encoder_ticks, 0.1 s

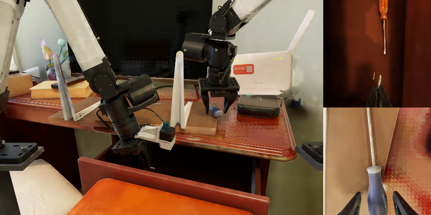R joints 58 101 63 -46 14 59, 203 -143 248, 25 -3 -97, -2 -100 2, 49. L joints -75 112 44 -1 3 36, 81 56 142, 4 -36 -93, -92 34 -17, 6. Camera -436 -8 464, 95 4 -31, 3 -100 -2
2713,3192,2760,1530,2202,2717,49,1191,3320,2545,2041,2083,2455,6

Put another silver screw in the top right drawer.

2713,3189,2756,1541,2197,2703,50,1209,3430,2534,2190,2074,2480,0
